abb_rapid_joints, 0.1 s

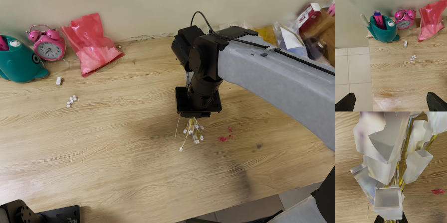R joints 16 105 78 -64 0 24, 286 -89 83, -2 -1 -100, 11 -99 1, 14. L joints 12 78 97 -83 6 11, 261 359 310, 45 10 -89, 22 -97 0, 92. Camera 56 10 565, 44 -7 -90, 5 -99 10
T_ROB_R: MoveAbsJ [15.6,105.3,78.4,-64.3,0.0,23.5], vmax, fine, tool0;
T_ROB_R: g_MoveTo 13.6;
T_ROB_L: MoveAbsJ [11.8,77.7,97.3,-83.0,6.0,11.4], vmax, fine, tool0;
T_ROB_L: g_MoveTo 92.2;

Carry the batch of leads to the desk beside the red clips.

T_ROB_R: MoveAbsJ [15.5,104.8,78.0,-64.2,0.0,23.5], vmax, fine, tool0;
T_ROB_R: g_MoveTo 7.4;
